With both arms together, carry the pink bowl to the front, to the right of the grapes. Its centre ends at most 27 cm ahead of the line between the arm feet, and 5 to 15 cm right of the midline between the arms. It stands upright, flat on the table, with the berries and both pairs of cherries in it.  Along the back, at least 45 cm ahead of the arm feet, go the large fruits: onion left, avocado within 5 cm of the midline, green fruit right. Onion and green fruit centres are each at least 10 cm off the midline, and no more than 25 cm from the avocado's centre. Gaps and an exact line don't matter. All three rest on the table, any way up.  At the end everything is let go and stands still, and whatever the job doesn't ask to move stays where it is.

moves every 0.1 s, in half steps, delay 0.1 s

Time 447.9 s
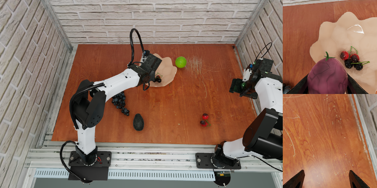C559 R621684359514591538594500466071 L498680397499572570600507494051

L443470536509522486500
L446480536510522487500
L449486536510522487500
L453494535513522487500
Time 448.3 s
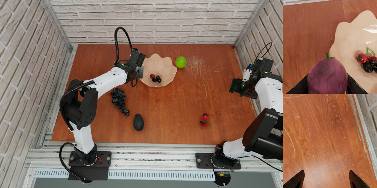C559 R621684359514591538594500466071 L485683402502574568599506490051

L457498536513524487500
L464504535514522486500
L470508538517522486500
L474522536516522487500
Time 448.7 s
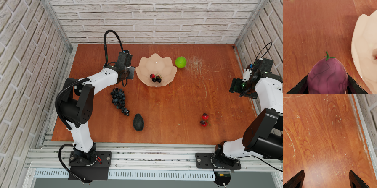C559 R621684359514591538594500466071 L473691406506575566599504486051

L476536535514522489500
L478548532513520490500
L480554531513520490500
L493542527514518492500
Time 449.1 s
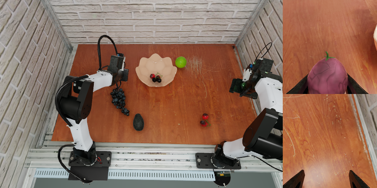C559 R621684359514591538594500466071 L466700409509575566598503483051

L501530527516516490500
R494502497 L511512523517514492500
R487504493 L514502520516512490500
R475510483499498499500 L511496514513510493500
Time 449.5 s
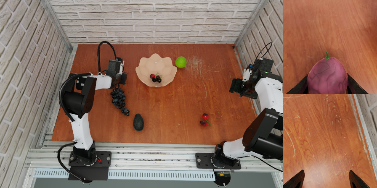C559 R621683359514591538594500466071 L464708411512573567598502480051

R465518473496496501500 L508496509510510493500
R454526467491494503500 L507496504507510493525
R454526467489492503500 L507496504506508494525
R452528463486490503500 L507494504506508494514
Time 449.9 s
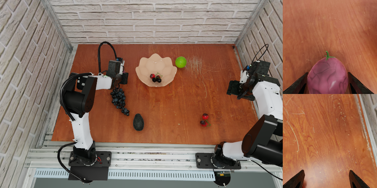C559 R616684357512591540595500470071 L464709412513572568598502479068

R454530458483490503500 L507492504507508493500
R454532456483490503500 L504478501506508494500
R454532453480490503500 L503464497506506494500
R452532451480490503500 L503436492500502494500
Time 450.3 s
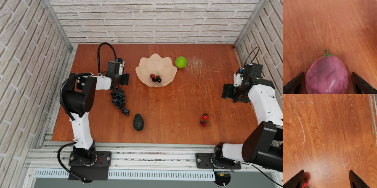C559 R609685353509592537597500476071 L465709411516572568597501477075

R454532453480490503500 L503410483499502493500
R454534450480490503495 L509392483486500483500
R455534449479488501495 L514386489476496476500
R455532449479488501494 L521396493465494470500
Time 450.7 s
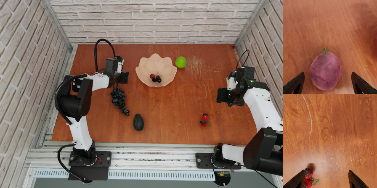C559 R602687349505594533599500484067 L465701410519574565597496475075

R457532450479490501494 L526418481455494468500
R457532450479490501494 L530436468447496465500
R457534447479490501494 L532452464444496465500
R458534446479492501494 L540476461438496465495
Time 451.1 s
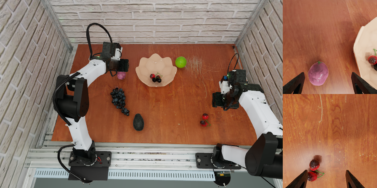C559 R594689344502596528600500492059 L469685413530578555595479479075

R458532446479492501494 L547494457434496467495
R465530450480494500495 L549514455437496470494
R472528454482496498500 L546520455445496472494
R479526459482498498500 L542522457452496477494
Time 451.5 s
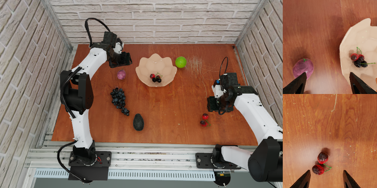C559 R588691340499597524600502498051 L475684413541583537591461488068

R486524463484500498500 L536512465462496481494
R490522467486500497500 L533502474473498484494
R495522469486502497500 L529498478479498487494
R496520470487502496500 L527498479482498490494
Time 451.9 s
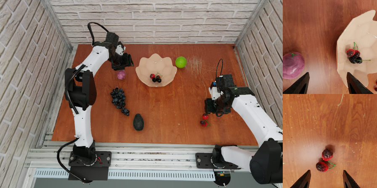C559 R585692338498598522600502500051 L478688410547585525588453496059

R498520472487502496500 L527500482485498490494
R496520470487502496500 L530502482485500490494
R498520472489502497500 L530500482486500491494
R502520473489502497500 L526498483487500493494
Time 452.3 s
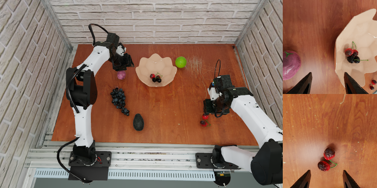C559 R583693337498598521600502500051 L479690410549584522587450499050

R503518475489502497500 L520494483489500494494
R503518477489500497500 L519488485490500496494
R503518477489500497500 L517488486492502497500
R503518477489500497500 L516490485492502497500
